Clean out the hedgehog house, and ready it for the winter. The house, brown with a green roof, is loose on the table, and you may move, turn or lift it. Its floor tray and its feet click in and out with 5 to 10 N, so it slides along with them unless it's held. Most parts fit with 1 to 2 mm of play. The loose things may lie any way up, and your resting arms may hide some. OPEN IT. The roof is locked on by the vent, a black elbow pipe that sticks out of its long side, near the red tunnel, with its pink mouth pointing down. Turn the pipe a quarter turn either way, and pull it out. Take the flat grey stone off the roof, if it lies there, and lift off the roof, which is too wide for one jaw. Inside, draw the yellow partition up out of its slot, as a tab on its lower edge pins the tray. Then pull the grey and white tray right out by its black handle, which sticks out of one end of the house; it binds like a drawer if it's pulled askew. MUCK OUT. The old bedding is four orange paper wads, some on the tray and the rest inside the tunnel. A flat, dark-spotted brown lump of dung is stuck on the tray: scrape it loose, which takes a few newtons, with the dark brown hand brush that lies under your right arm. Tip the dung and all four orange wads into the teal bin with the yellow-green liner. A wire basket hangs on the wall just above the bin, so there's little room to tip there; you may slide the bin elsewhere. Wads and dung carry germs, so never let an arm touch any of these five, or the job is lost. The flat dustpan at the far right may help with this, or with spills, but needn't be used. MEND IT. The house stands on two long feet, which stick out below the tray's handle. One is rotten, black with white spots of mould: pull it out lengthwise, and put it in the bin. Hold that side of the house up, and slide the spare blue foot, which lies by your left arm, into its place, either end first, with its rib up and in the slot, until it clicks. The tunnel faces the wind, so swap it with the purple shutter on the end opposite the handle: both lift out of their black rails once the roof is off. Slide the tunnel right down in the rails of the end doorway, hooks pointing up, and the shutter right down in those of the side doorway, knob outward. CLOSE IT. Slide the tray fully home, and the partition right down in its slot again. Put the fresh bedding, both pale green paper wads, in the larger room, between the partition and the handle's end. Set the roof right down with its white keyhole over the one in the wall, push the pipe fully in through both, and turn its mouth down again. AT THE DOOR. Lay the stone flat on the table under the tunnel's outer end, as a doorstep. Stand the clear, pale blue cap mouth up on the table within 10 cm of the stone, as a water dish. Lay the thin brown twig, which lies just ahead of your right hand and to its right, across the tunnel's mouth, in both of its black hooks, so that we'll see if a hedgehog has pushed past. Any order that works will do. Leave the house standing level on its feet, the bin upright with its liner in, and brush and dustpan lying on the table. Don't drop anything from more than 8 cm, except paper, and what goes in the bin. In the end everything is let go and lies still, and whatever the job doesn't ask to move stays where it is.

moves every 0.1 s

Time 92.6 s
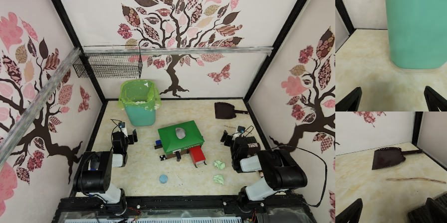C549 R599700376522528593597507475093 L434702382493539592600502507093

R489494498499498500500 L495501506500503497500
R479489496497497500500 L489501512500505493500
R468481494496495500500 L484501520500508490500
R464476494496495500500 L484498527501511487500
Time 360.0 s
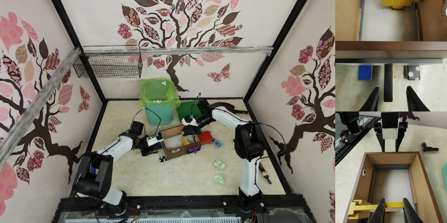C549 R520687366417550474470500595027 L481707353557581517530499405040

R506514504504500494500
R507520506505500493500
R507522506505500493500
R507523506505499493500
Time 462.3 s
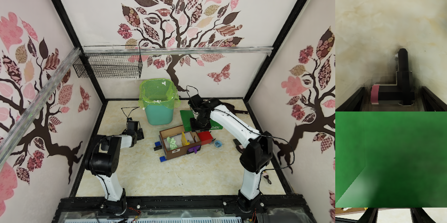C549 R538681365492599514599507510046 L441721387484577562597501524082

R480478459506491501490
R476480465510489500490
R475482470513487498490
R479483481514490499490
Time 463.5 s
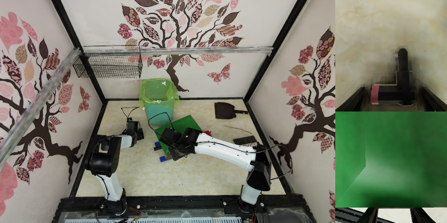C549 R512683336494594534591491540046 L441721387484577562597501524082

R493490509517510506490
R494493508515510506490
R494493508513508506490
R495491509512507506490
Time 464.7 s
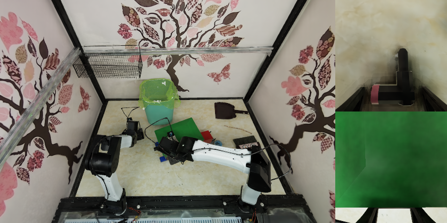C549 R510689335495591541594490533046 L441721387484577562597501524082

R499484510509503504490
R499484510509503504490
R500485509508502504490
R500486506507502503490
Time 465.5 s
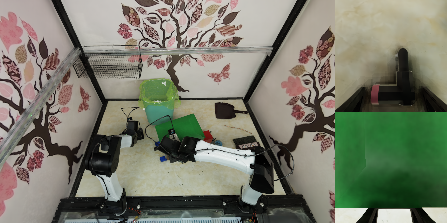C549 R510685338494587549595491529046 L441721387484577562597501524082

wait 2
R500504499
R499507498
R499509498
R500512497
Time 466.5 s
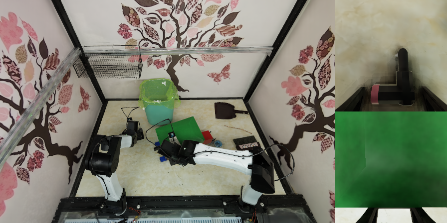C549 R510690337494587548595490530046 L441721387484577562597501524082

R500503505
R501501505
R503502506
R505502508
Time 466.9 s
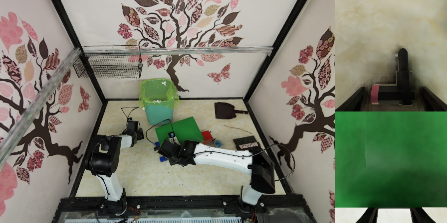C549 R510691337493587549595491530046 L441721387484577562597501524082

R505502508
R503503505497499500490
R501504502496498501490
R500506501494498501490
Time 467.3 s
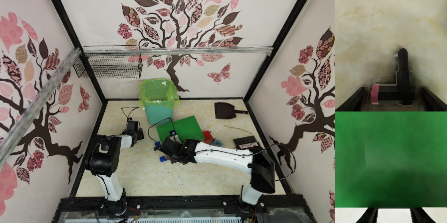C549 R511691339493587549595491529046 L441721387484577562597501524082

R499507500493498502490
R499508499492498502490
R498509498492498502490
R498510498492497502490
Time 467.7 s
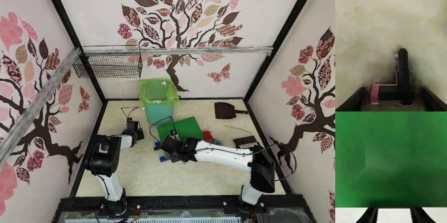C549 R512692340492589546596494529046 L441721387484577562597501524082

R498511498492497502490
R497512497492497502490
R497513497492498502490
R497513497492498502490
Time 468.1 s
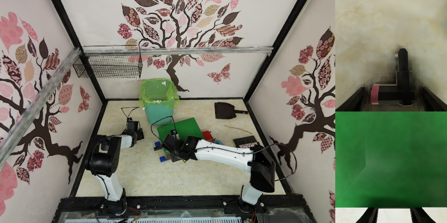C549 R512692340490590542596497529046 L441721387484577562597501524082

R497514497492498502490
R497516497493498501490
R497518497493497501490
R497518497494497500490
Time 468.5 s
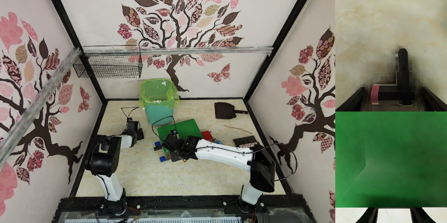C549 R511694340489591540596499529046 L441721387484577562597501524082

R497516497495498500490
R497514497495498500490
R497513497495498500490
R497513497495498499490
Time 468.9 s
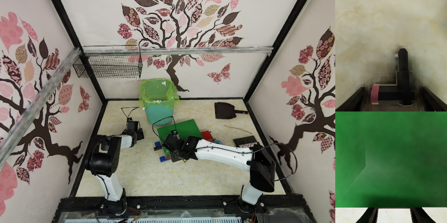C549 R511694340488591540596500529046 L441721387484577562597501524082

R497512497495498499490
R498512498496498499490
R499509498497498499490
R499504498
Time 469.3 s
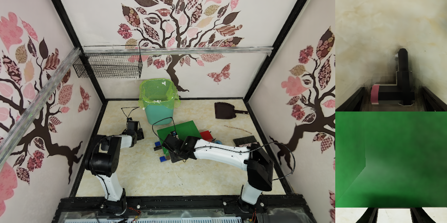C549 R511697339489592537595500530046 L441721387484577562597501524082

R499502499
R499502499
R499502499
R499501500 L500500500500499500460
R500500500500500500490 L500500500500500500460
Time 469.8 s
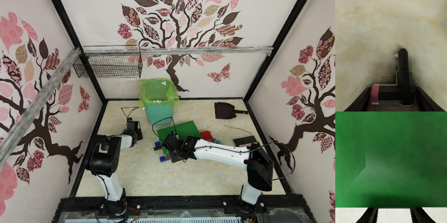C549 R511697339489592537595500530046 L441721387484577562597501524060

R500500500500500500525 L500500500500500500460
R500500500500500500525 L500500500500500500460
R500500500500500500523 L500500500500500500460
R502501499 L500500500500500500460
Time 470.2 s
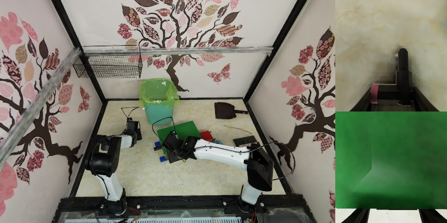C549 R510697340487592538595501531070 L441721387484577562597501524055

R503501498
R503501499
R503501498
R503501498
R503501499 L501488498
R503501499 L502476495
R503489497 L509465478497500501490
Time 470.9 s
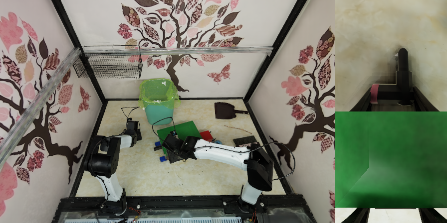C549 R511697339488592537595500531070 L440719385484578560597502524055

R503477495 L516455464496500501490
R502466498500498500500 L520460457496500502490
R500458502501495502500 L520474452494500502490
R501456503501493502500 L514491448491499503490
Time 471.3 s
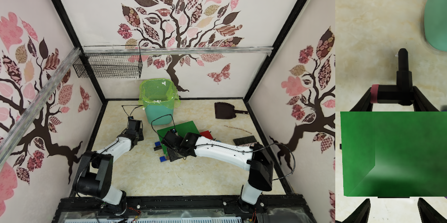C549 R511690340489593536595498532070 L448705375485578561598502521055

R503465501501493502500 L506501457490498503490
R503471505501490502500 L507498459492498502490
R503477509501486503500 L509494459494498502490
R501477515502483504500 L514492454495499502490
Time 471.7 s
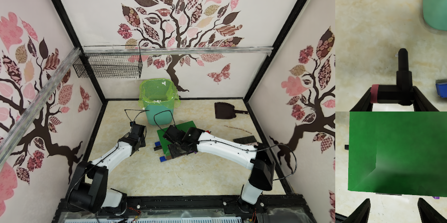C549 R513686342488593533592498539070 L452703364485581556598504520055

R498477512503485505500 L509494463496498502490
R495475512504484507500 L506495463495497501490
R493473513505483508500 L506496460495497501490
R492472517505481509500 L510493453495498501490
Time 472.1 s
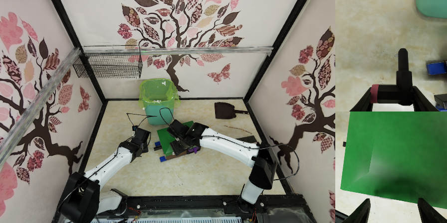C549 R515685346484594530586498551070 L457700353487583554598504519055

R492473516506485509500 L506494462496498502490
R492473516506484509500 L503495461495497502490
R492474516506482509500 L503496459495497502490
R493473518506480510500 L507492454496498502490
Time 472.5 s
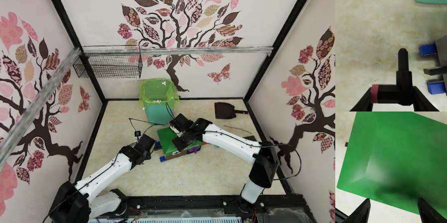C549 R516684350479594527579500561070 L462698342489585552599503516055

R493474516507484510500 L502492464497497502490
R493477516507483510500 L500492464497497502490
R493478516507482510500 L501489463497497502490
R494479518507480510500 L506485458498498500490
